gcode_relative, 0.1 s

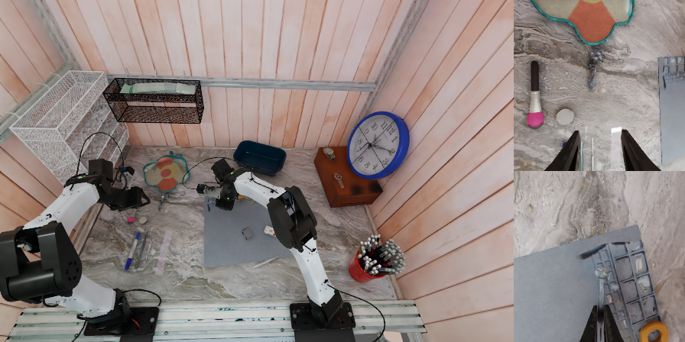R 395 35 48, 18 32 -93, 98 -17 13, 6. L 355 315 120, 38 -29 -88, 2 -95 32, 41. Camera -105 -59 853, 64 -5 -77, -3 -100 4

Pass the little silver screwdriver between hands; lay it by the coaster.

T1 G91 G1 X-9.8 Y-5.9 Z10.0 A7.1 B2.0 C-3.4 S0.0
T2 G91 G1 X-8.1 Y-21.0 Z6.9 A-6.1 B-3.5 C-1.8 S41.3
